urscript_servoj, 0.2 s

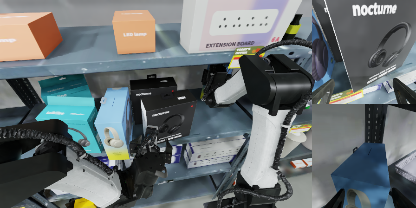R joints -5 113 55 54 30 2, 511 -443 189, 81 -58 -5, -58 -81 0, 74. L joints -76 120 47 55 -56 -15, 245 -82 92, 93 -31 -18, -31 -95 -1, 94. Camera -81 -36 547, 75 -13 -65, -17 -99 0
servoj([-0.0901, 1.9684, 0.9542, 0.9505, 0.5297, 0.0268]) # right
rq_move(54) # right
servoj([-1.3184, 2.0966, 0.8238, 0.9539, -0.9758, -0.2540]) # left
rq_move(0) # left

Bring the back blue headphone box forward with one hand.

servoj([-0.0522, 2.0143, 0.9618, 0.9719, 0.6034, 0.0319]) # right
rq_move(9) # right
rq_move(1) # left
